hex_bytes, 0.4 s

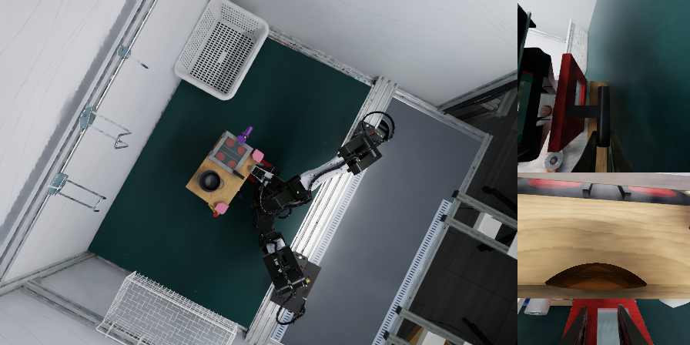R -18 1270 69, -73 44 53, 57 -3 82, 31. L 6 1328 2, -18 30 94, 33 91 -23, 14. Camera 1378, 0 100 4, 100 0 0

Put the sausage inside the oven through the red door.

80A7F97F480D7FF805A7B800800800800800800DCC
